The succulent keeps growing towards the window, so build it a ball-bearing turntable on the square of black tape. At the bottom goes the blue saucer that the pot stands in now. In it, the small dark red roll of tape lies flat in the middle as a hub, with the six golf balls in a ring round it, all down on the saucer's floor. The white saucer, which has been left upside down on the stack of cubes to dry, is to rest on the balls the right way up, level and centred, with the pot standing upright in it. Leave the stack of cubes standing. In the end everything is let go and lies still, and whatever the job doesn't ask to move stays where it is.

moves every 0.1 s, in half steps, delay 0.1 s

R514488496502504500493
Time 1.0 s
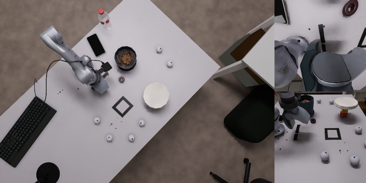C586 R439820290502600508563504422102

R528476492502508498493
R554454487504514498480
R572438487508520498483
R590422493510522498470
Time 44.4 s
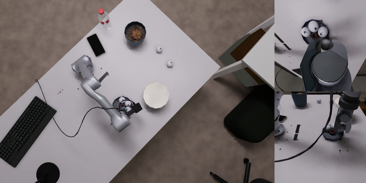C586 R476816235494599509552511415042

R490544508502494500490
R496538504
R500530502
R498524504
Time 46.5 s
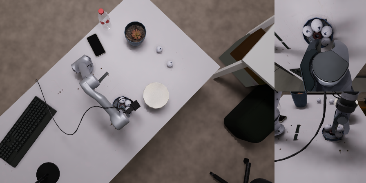C586 R476816238493599510556512418049

R568414543488486494507
R577420561488484492508
R581426569488484492505
R589444575490482494500
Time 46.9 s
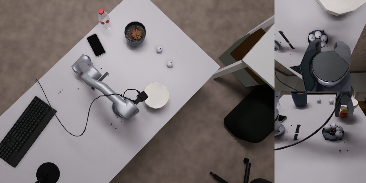C586 R490799247497600501563503423058

R599462575490480492500
R601484583492480494500
R597496587492480494500
R589504597494482494500
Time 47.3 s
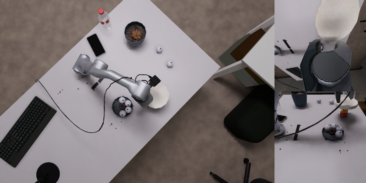C586 R510792263503600494572494431059

R581506605496482492500
R575518609498482492500
R573526607498484494500
R569538603496484496500
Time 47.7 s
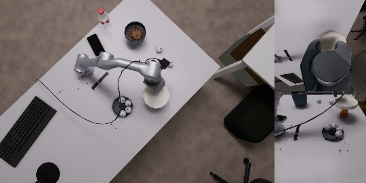C586 R527795284509599492579488440059

R571544601496484496500
R565556599498484498500
R565564595500484496500
R549562578500488498500
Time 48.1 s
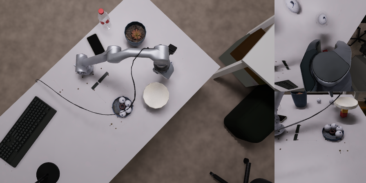C586 R542805304514599491584484449059

R535556566498490500500
R522540546498494500500
R512526532500496500500
R504512512
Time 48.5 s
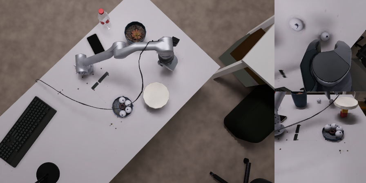C586 R549815316515598492587483454059

R500506502
hold
hold
hold
